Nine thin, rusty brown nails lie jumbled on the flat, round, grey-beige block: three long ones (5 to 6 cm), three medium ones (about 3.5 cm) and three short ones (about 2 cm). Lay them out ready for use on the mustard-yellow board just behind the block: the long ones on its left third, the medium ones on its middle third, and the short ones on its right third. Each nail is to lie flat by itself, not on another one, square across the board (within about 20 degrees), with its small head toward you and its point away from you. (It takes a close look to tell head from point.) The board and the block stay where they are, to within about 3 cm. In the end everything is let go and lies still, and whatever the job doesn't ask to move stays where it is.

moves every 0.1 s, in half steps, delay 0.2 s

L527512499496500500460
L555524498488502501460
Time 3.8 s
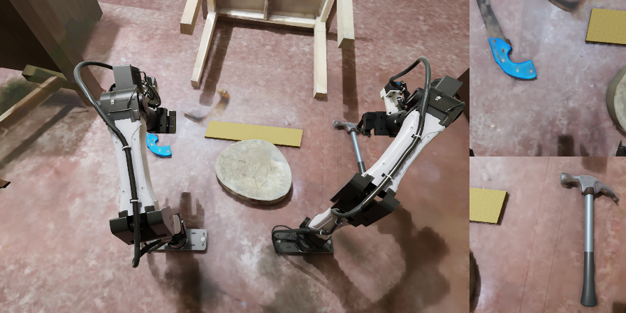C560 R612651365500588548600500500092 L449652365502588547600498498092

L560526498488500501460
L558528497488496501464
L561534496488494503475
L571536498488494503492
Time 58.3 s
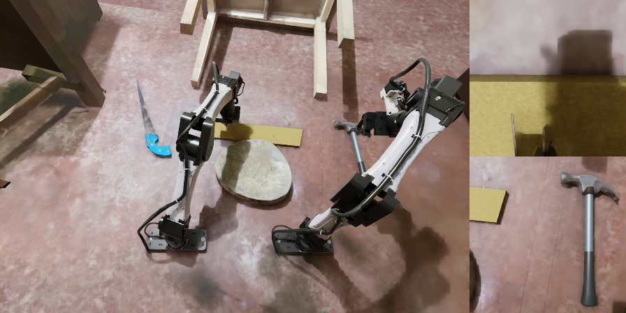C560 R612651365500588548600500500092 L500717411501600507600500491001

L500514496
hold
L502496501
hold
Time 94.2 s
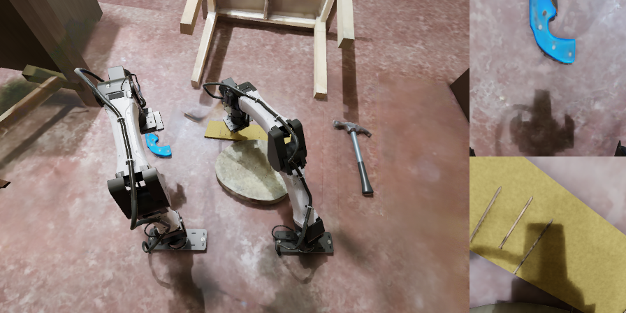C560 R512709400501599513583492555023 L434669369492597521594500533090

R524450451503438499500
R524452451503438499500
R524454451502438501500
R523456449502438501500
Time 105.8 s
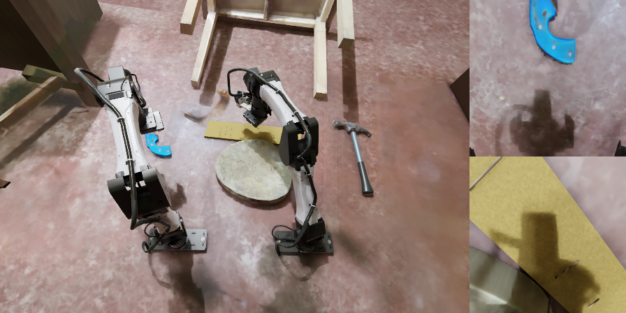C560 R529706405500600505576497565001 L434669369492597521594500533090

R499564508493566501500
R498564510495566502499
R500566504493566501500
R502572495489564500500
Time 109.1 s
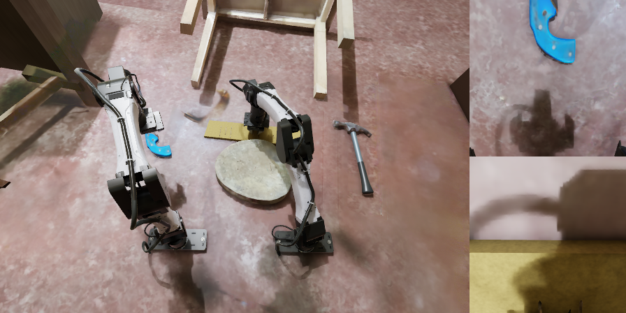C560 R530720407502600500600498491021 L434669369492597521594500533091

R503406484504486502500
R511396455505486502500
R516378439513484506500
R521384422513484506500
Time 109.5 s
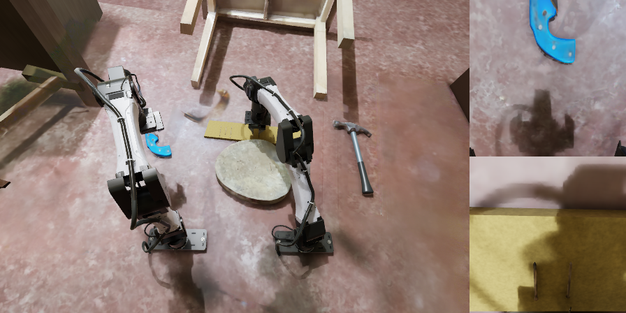C560 R531715402504600494600496494021 L434669369492597521594500533091

R519408421513484506500
R519442427507486503500
R519466423504486502500
R519474423504486502500
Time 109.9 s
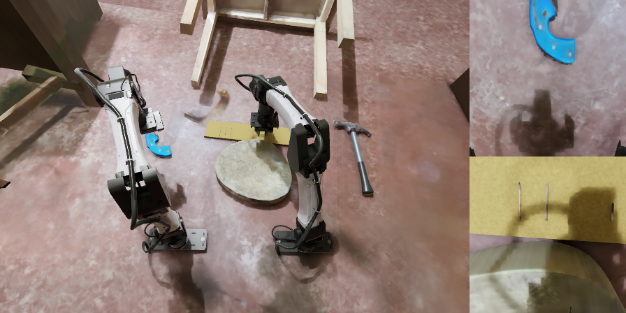C560 R536702389502600497600498499021 L434669369492597521594500533091

R517472427505486502500
R513476431507486503500
R511482435507486503500
R508486447507486503500
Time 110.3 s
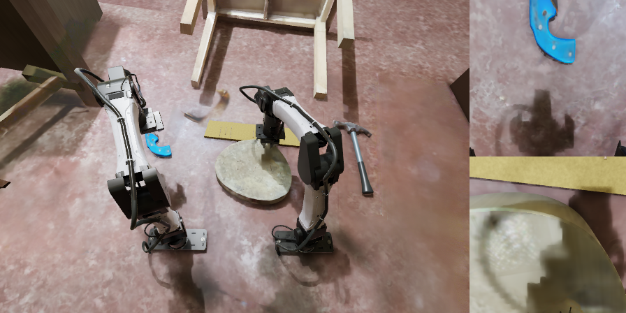C560 R540703376503600495600497502021 L434669369492597521594500533091

R505490459507486503500
R504492467507486503500
R503492469505486502500
R500488476505486502500
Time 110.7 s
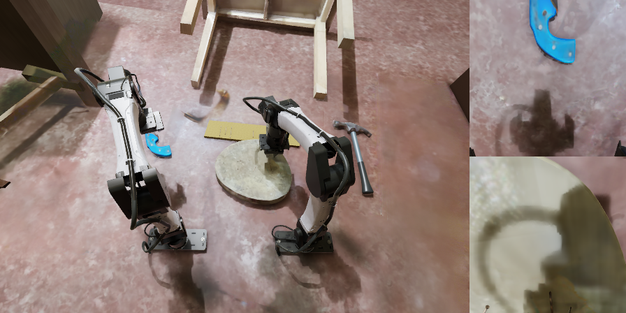C560 R542706368502600495600498505021 L434669369492597521594500533091

R497488483507486503500
R496490489507488503500
R495490491507488503500
R495490491505488502500
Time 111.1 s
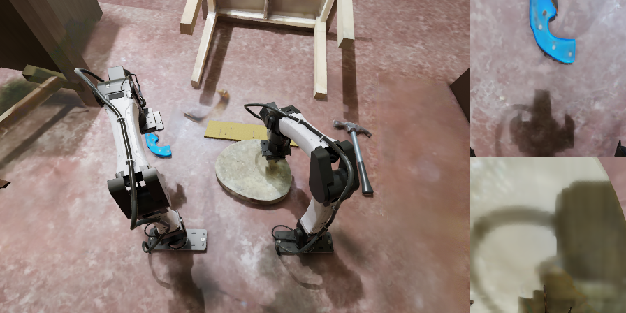C560 R543708364502600495600498508021 L434669369492597521594500533091

R495490491507488503500
R493488495507488503500
R495482498507490503500
R494478499507492503500
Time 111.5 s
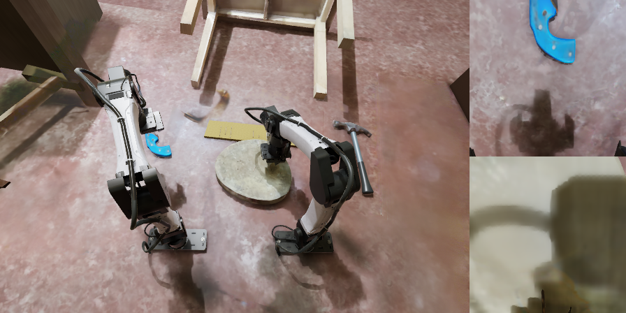C560 R544710363502600494600498510021 L434669369492597521594500533091

R493476501507492503500
R493476501508492501500
R492476503508492501500
R495480502506494501500
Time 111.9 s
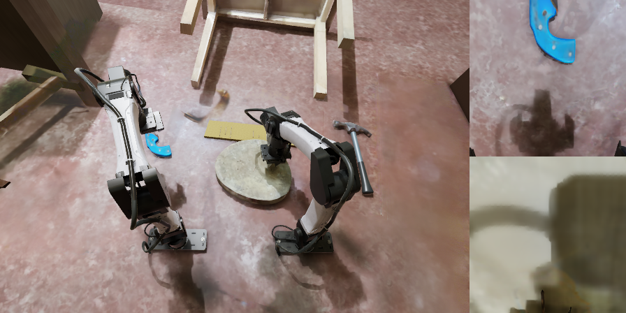C560 R544710363502600495599498511021 L434669369492597521594500533091

R497488501
R499494502
R499494502
R499496502
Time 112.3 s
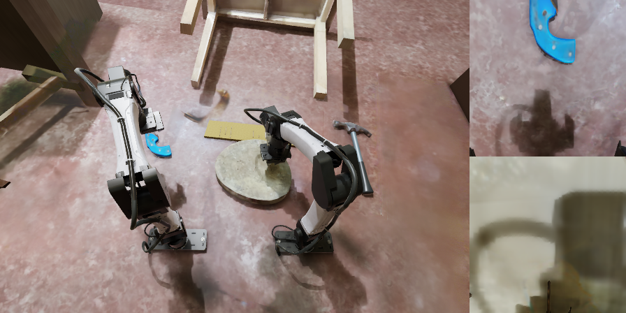C560 R543708363501600497599499513021 L434669369492597521594500533091

R498496504
R500496504
R500496504
R500496504
R500496504
R500496504
hold
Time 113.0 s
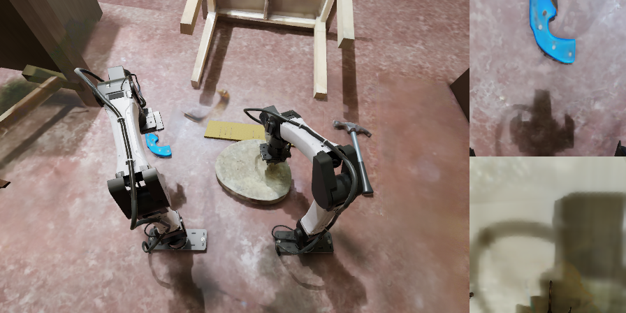C560 R542708363501600498599499513021 L434669369492597521594500533091

hold
hold
hold
R503510493
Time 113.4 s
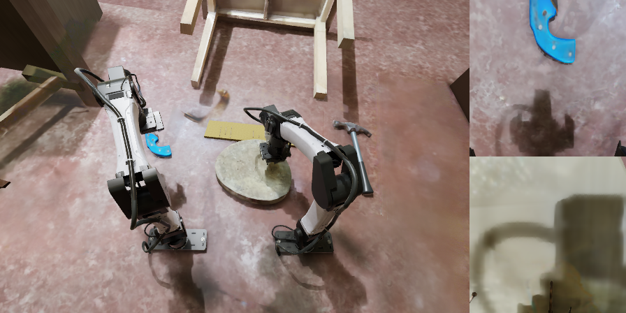C560 R542707363501600498599499513021 L434669369492597521594500533091

R505518489
R507522484
R508530482
R506532485
R506530487
R506528487
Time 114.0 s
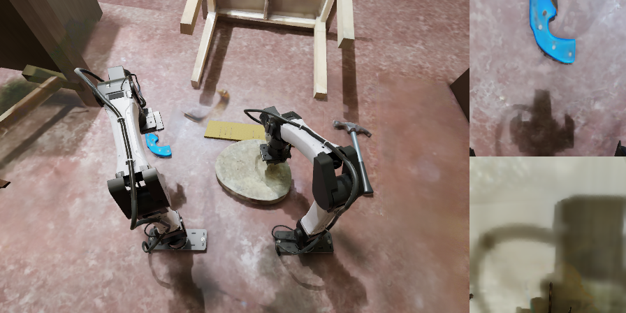C560 R542709363501600499599500513021 L434669369492597521594500533091

R506530487
R506532485
R506530485
R506526485494500499500
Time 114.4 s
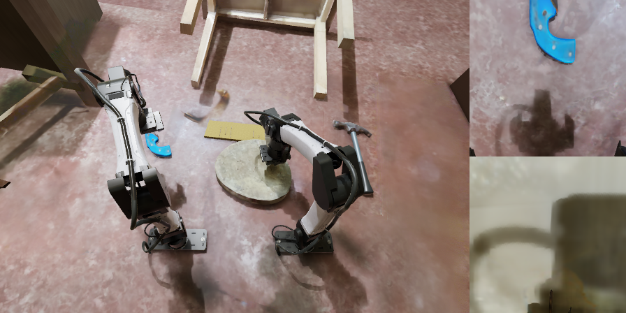C560 R542711363500600500599500513021 L434669369492597521594500533091

R506524487494500499500
R506522487494500499500
R506522485494500499500
R506522487494500499500
R505518489
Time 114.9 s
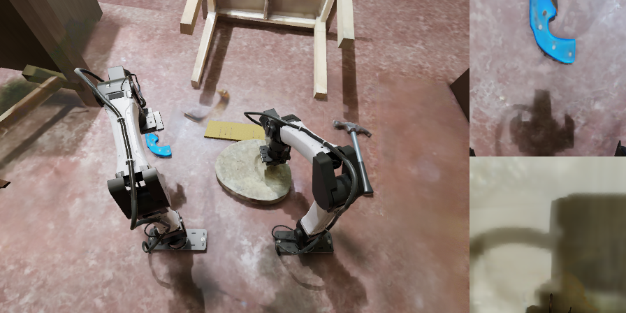C560 R543711363500600500599500514021 L434669369492597521594500533091

R501512494
R500510496
R500508496
R502508496
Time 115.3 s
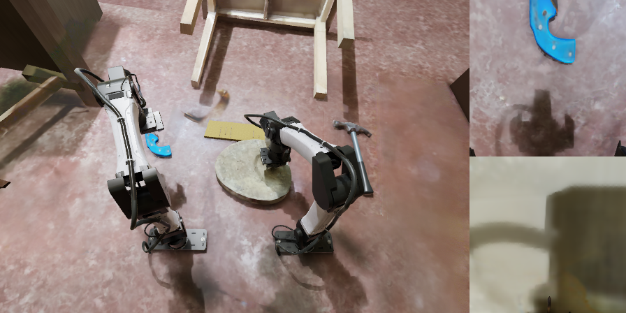C560 R543713361501600499599499514021 L434669369492597521594500533091

R502508496
R500508496
R500508496
R502508496
R502506496
R502508496
R500508496
R500506496
R502506496498500499479
R502508496498500499479
R502508495496500498494
R502506495
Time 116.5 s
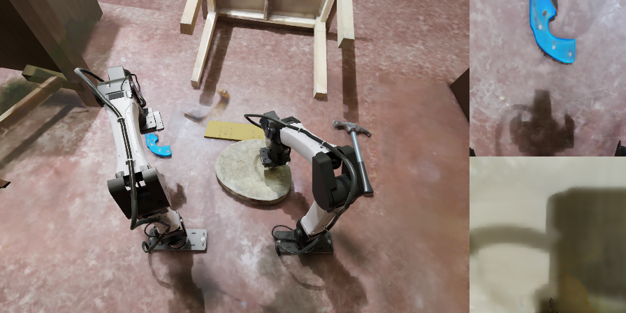C560 R543713362500600499599500514001 L434669369492597521594500533091

R502506495
R502506495
R502494495
R502482495
R503462497
R502442501
R495444517506500501500
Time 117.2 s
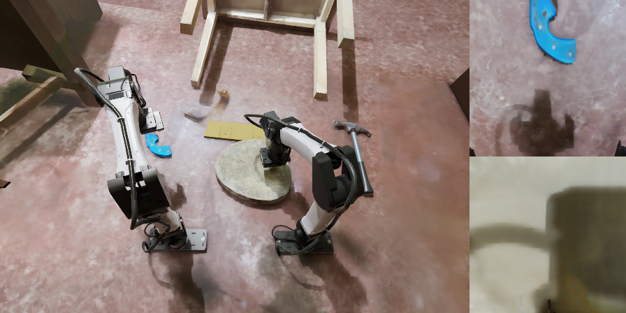C560 R543712359501600495599499514001 L434669369492597521594500533091

R491456525512500503500
R494466519510500502500
R495470517509500504500
R495470517509502504500
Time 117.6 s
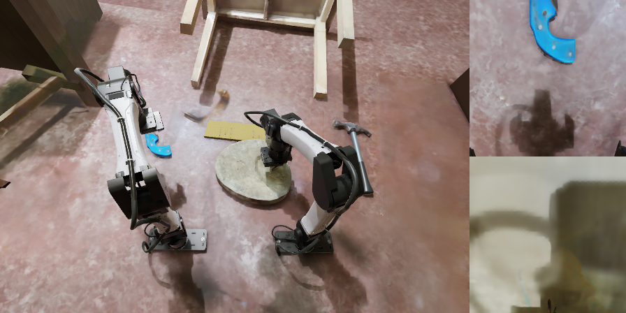C560 R543709360502600494599499514001 L434669369492597521594500533091

R495470517510500502500
R496472514508500501500
R498480510505502502500
R499486506
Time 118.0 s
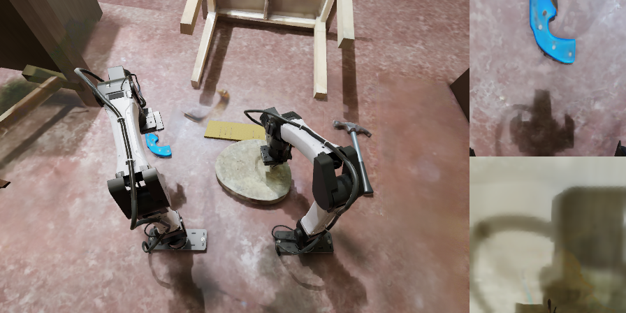C560 R543708361501600496599499514001 L434669369492597521594500533091

R499490502
R500494500
hold
hold
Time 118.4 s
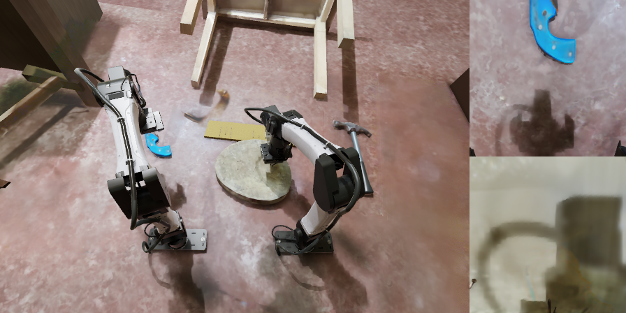C560 R543706362501600498599500514001 L434669369492597521594500533091

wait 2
R488500527503504499500
R476500555503508499500
R476508555501508498500
R476522555495508496500
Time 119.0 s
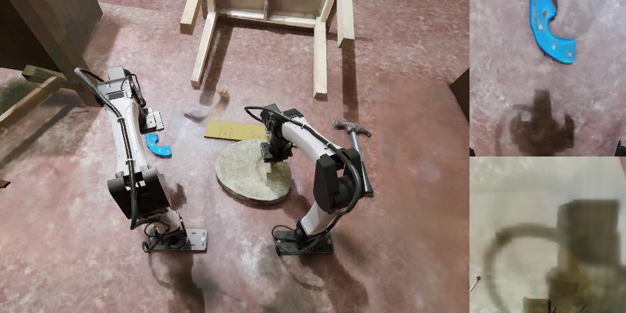C560 R541703367499600502599501512001 L434669369492597521594500533091

R472524560495508496500
R466522572497510497500
R464524572497510497500
R462526571496510494500
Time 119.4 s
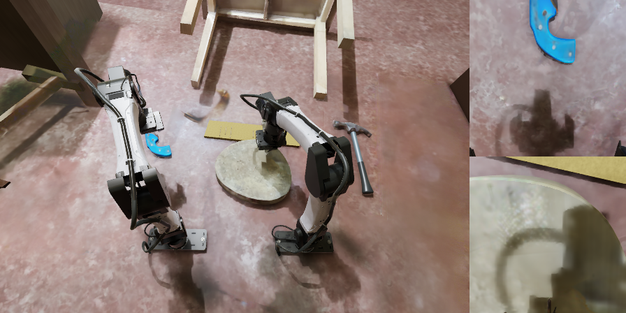C560 R537703378498600503600501508001 L434669369492597521594500533091

R461526573496508494500
R463528573498508495500
R462530575498508495500
R466532572499510493500
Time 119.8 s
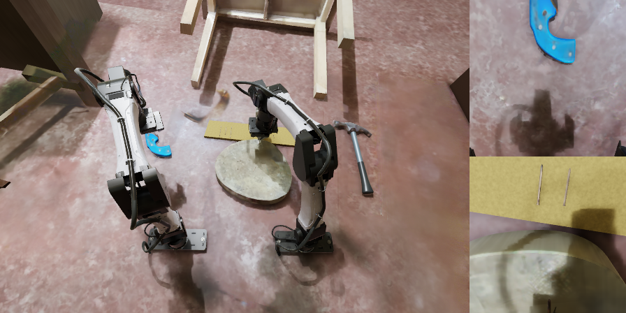C560 R530702391498600505600502504001 L434669369492597521594500533091

R465550570499510493500
R469564561497510492500
R477568542494508493500
R486574522494508493500
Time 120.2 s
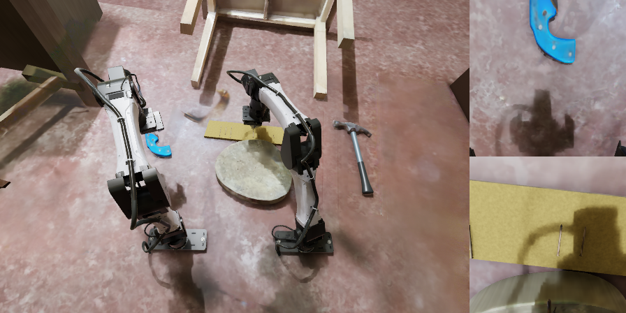C560 R525704404498600507600502499001 L434669369492597521594500533091

R491572509494508493500
R494570504494508493500
R496574500492506492500
R497578492491504491500
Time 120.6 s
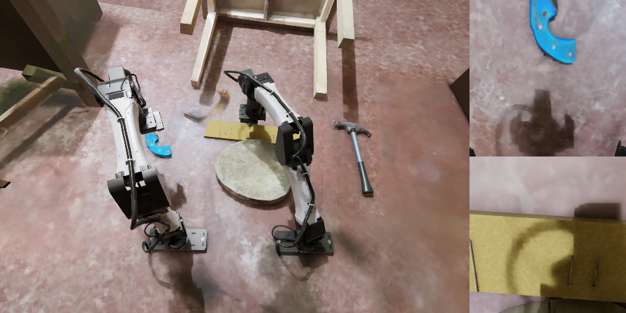C560 R523709408497600509600503494001 L434669369492597521594500533091

R499578487489504491500
R501578483489502491500
R500574485489502491500
R501574483489502491500
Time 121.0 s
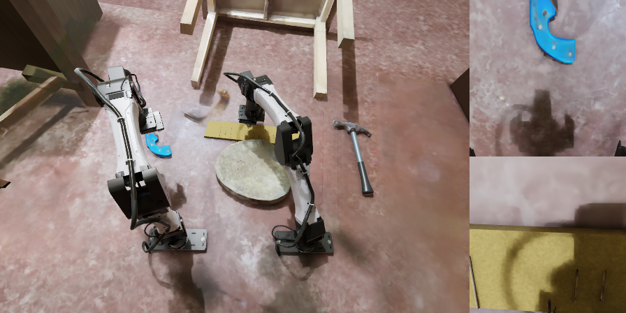C560 R523712409497600509600503492001 L434669369492597521594500533091

R500570485489502491500
R501568483489500491500
R501562483489500491500
R503558484489500491500
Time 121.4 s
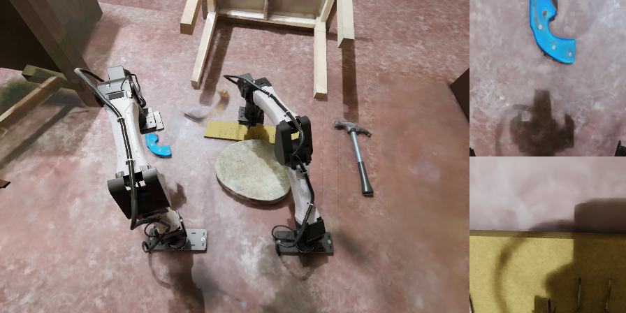C560 R523714409497600509600503491001 L434669369492597521594500533091

R501556483489500491500
R501556483489498491500
R501556483489498491500
R502550486491498491500
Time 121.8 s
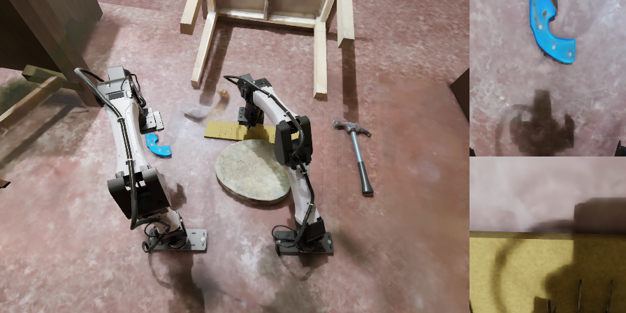C560 R523715409498600508600503491001 L434669369492597521594500533091

R501530492495500496500
R503508499
hold
hold
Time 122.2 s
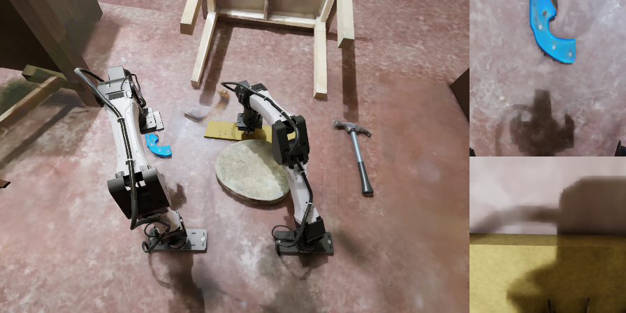C560 R523722407501600504600499492001 L434669369492597521594500533091

R502498501500500500521
R502498501500500500521
R499498502502500501513
hold
R496498500
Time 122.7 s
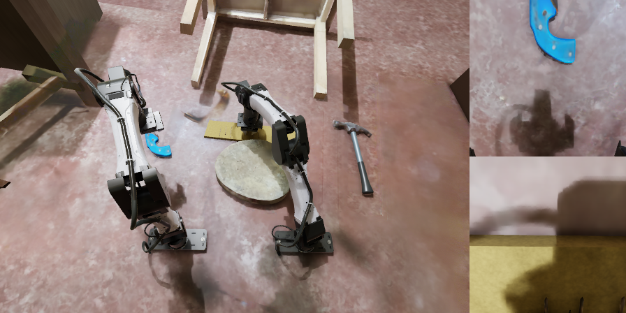C560 R523722407503600504600498492021 L434669369492597521594500533091

hold
R496486500499494502500
R495474502499488502500
R494468504500476500500
R492464508502464501500
R492464508502452501500
R494464504501442498500
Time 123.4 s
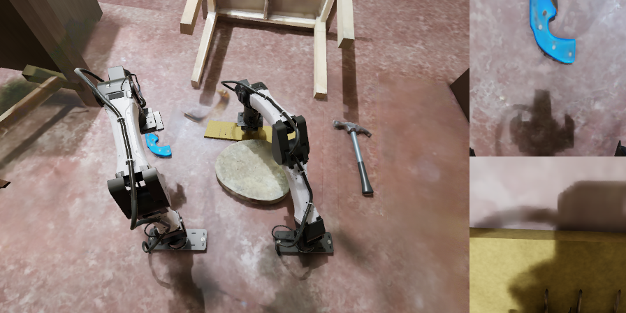C560 R523719407503600504600497501021 L434669369492597521594500533091

R495458502501438498500
R494454499501436498500
R494448493503434499500
R493442490502434501500
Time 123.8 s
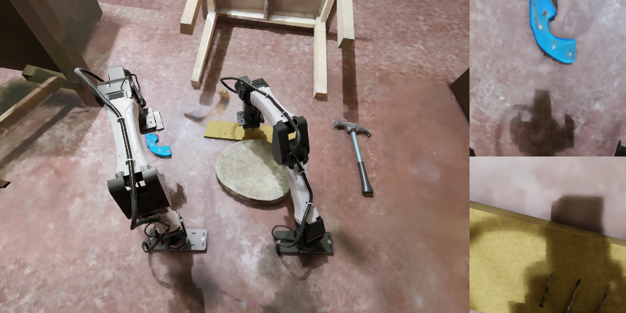C560 R524715406503600503597496523021 L434669369492597521594500533091

R494434478502434501500
R493420475505434502500
R495412467507432503500
R498410455507432503500
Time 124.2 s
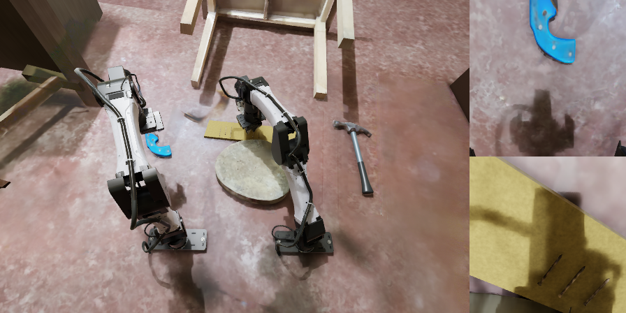C560 R524713403504600500586496551021 L434669369492597521594500533091

R501420448505434502500
R503432444502434501500
R502444442502434501500
R502448442501434503500
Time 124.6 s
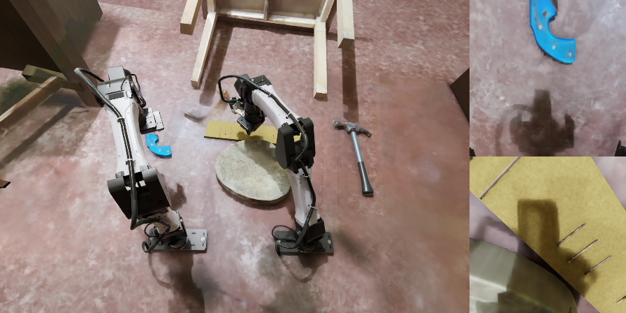C560 R525706396504600501567497574021 L434669369492597521594500533091

R501452444503434503500
R500454445504434506500
R499460443504434506500
R499464443504434506500
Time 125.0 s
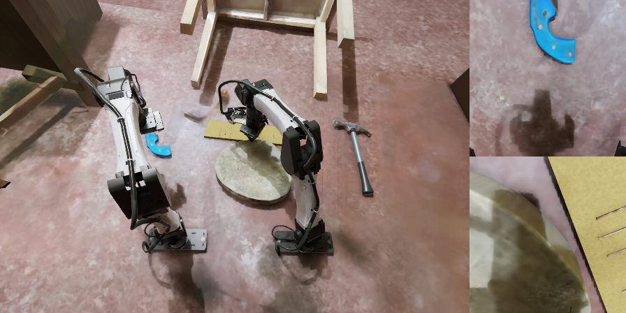C560 R526703386506600498543499590021 L434669369492597521594500533091

R499468443504434506500
R498472445502434505500
R497474446501434507500
R498478449501434507500
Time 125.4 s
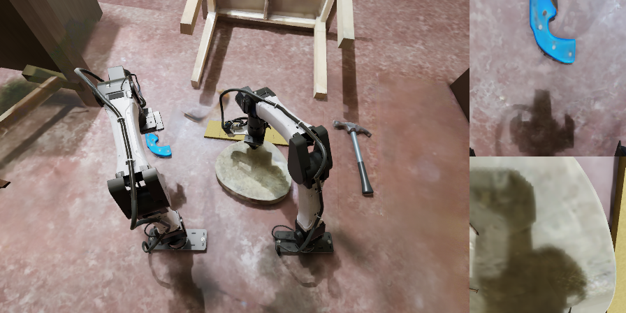C560 R527703376506600498514501599021 L434669369492597521594500533091

R497480453503436508500
R498482455503436508500
R496484459501434507500
R497486462501434507500
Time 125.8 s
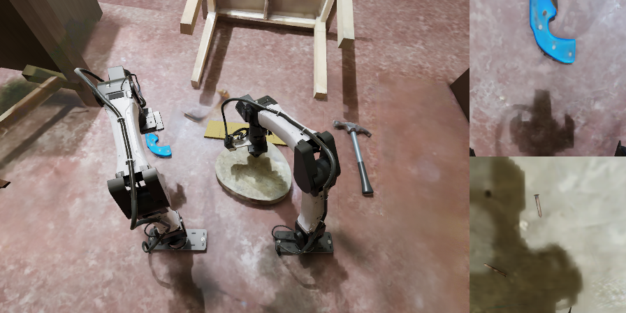C560 R528704369505600498485503599021 L434669369492597521594500533091

R495488467501434507500
R495488467501434507500
R495490472501434507500
R494490473501436507500
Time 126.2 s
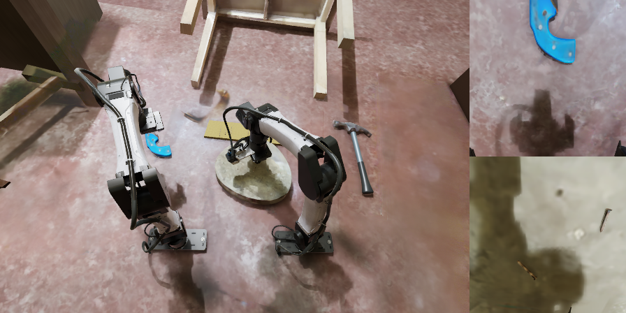C560 R529706363505600498457505590021 L434669369492597521594500533091

R495486482503452508500
R494486484503454508500
R495488487503454508500
R493488486501456507500
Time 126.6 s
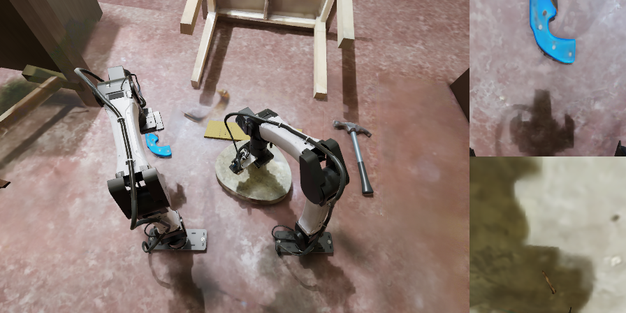C560 R529707361505600498436505577021 L434669369492597521594500533091

R494490489501452507500
R493492490503448508500
R493490490503456508500
R492484492502468505500
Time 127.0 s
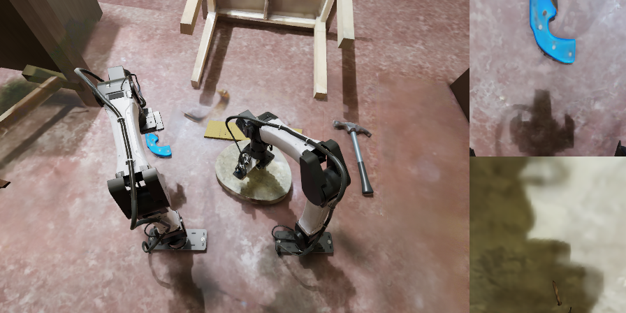C560 R530710359505600498421505561021 L434669369492597521594500533091

R493480497504480506500
R493478497504488506500
R495478498504492506500
R495478498504492506500
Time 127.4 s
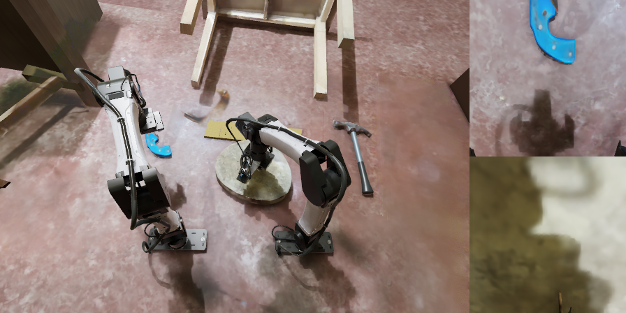C560 R529710359505600498416505554021 L434669369492597521594500533091

R495482498502494505500
R497490497
R496494498
R497496501
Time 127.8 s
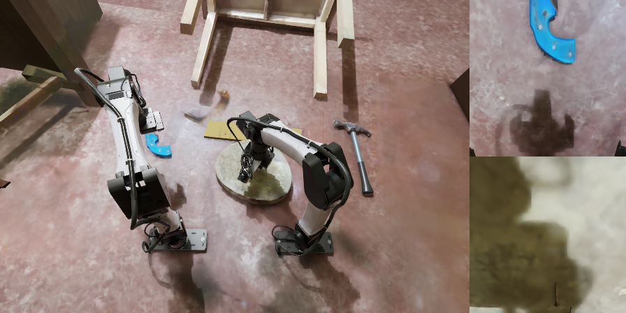C560 R529708359502600500414502552021 L434669369492597521594500533091

R497496501
R499496502
R499496502
R499496502
R499496502
R498496504
R498496504
R498496504
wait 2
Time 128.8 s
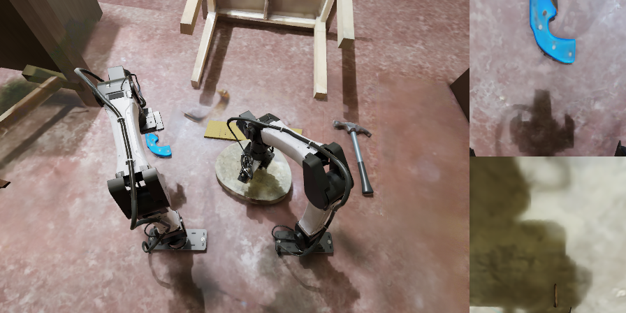C560 R529708359502600499414502551021 L434669369492597521594500533091

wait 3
R499510502
R497518501
R498520499
R499526497
R502532495
R506536492
R508538486493500495500
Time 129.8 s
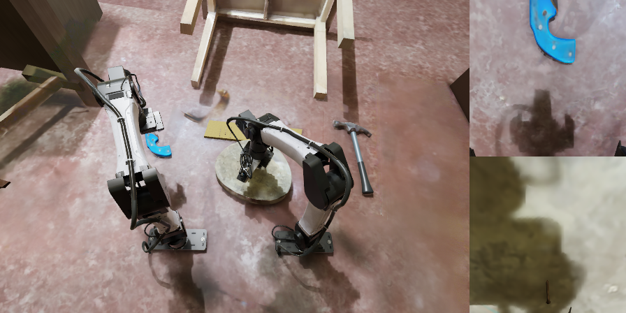C560 R527708360500600502414499551021 L434669369492597521594500533091

R508540486493500495500
R508542486493500495500
R510538487493500495500
R510534487492500494500
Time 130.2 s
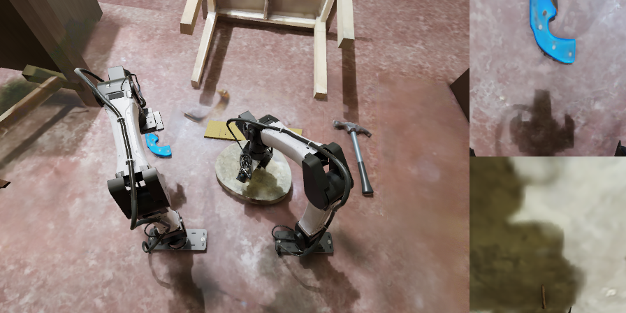C560 R527709360500600502414498551021 L434669369492597521594500533091

R510532487493500495500
R510530487493500495500
R510530487492500494500
R510530487492500494500
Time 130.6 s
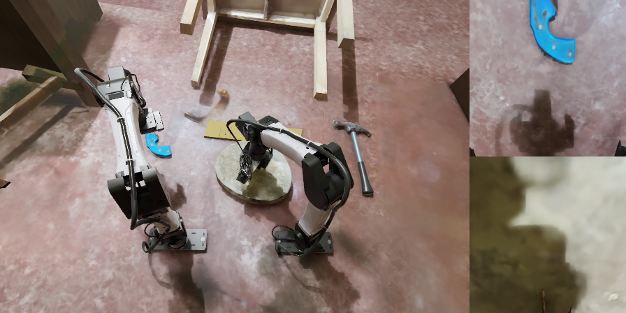C560 R527710360500600503414498551021 L434669369492597521594500533091

R507526490493500495500
R506522492495500498500
R503512497
R503506497
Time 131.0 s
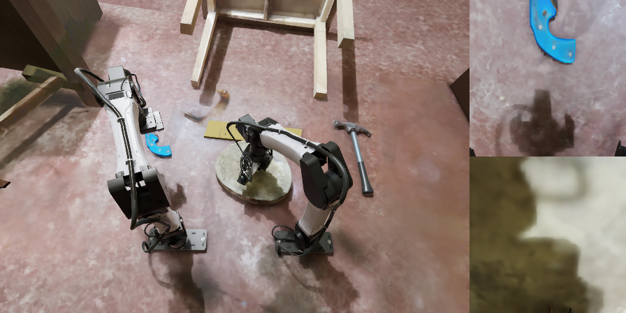C560 R528713359501600500414501551021 L434669369492597521594500533091

R503506499
R501506498
R502506496
R503506499
R503506499
R503506499
R501506498
R501506498
R503506497
R503506499498500499479
R501506498498500499479
R504506495497500497495
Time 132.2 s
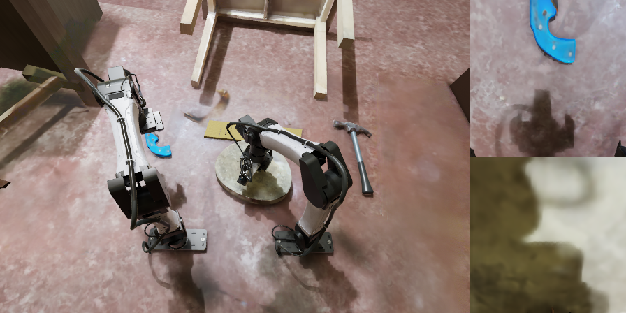C560 R528713359501600501414500551005 L434669369492597521594500533091

R504506495
R503506497
R504506495
R504494495
R504480495
R503462499
R498442505
